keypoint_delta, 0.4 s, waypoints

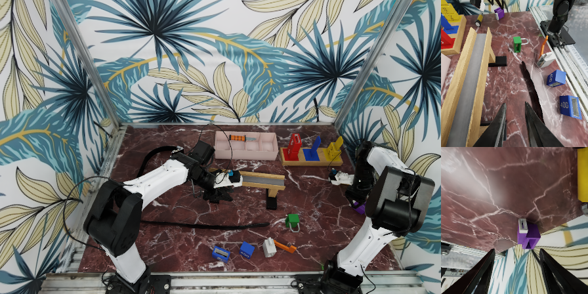R 535 790 392, 24 94 -23, 71 -1 70, 66. L 41 729 378, 73 67 -12, -16 -1 -99, 29. Camera 865, 1 77 63, 100 -1 0

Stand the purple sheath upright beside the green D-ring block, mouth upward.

R519502510496497499494500488 L500500500499500495501500504
